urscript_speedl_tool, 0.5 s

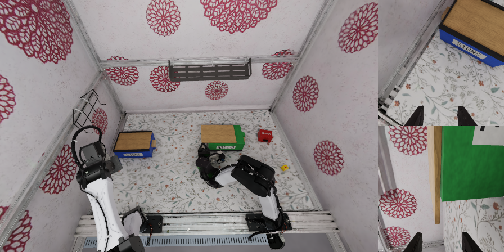R 60 797 491, -1 16 99, 1 99 -16, 43. L -376 660 316, -29 82 49, 86 0 51, 39. Camera 888, -2 77 64, 100 3 0

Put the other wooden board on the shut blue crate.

speedl(in_tool([0.001, 0.001, 0.001, 0.01, 0.00, 0.01]), a=5) # right
rq_move(136) # right
speedl(in_tool([0.000, 0.000, 0.000, 0.00, 0.00, 0.00]), a=5) # left
rq_move(150) # left
